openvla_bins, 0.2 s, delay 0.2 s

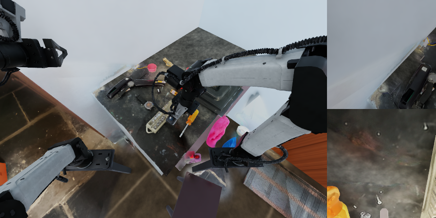R 89 13 583, -3 48 88, -77 -57 28, 3. L -355 -175 378, -1 -46 89, 100 2 2, 94. Camera 565, 1 -50 -87

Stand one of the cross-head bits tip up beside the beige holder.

128 129 129 128 128 127 0 128 128 128 128 128 128 255
